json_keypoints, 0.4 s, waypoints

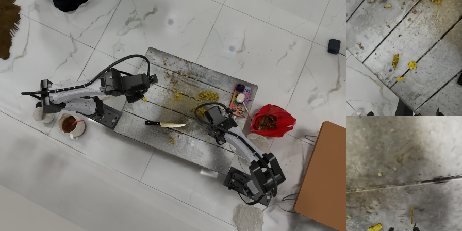R 160 -142 33, 3 5 -100, -7 -100 -6, 13. L 153 237 187, 28 -13 -95, -66 -75 -9, 50. Camera -85 -43 1428, 16 8 -98, 44 -90 0
{"right": {"points": [155.7, -148.3, 153.2, 160.7, -125.3, 34.4, 158.4, -158.6, 32.5]}, "left": {"points": [119.1, 253.2, 301.3, 130.1, 210.9, 184.2, 176.0, 263.3, 190.4]}}

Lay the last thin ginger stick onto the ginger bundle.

{"right": {"points": [157.0, -146.0, 130.3, 157.6, -130.6, 10.1, 155.5, -164.5, 10.5]}, "left": {"points": [119.0, 253.3, 301.2, 130.0, 210.7, 184.1, 176.2, 263.5, 190.4]}}
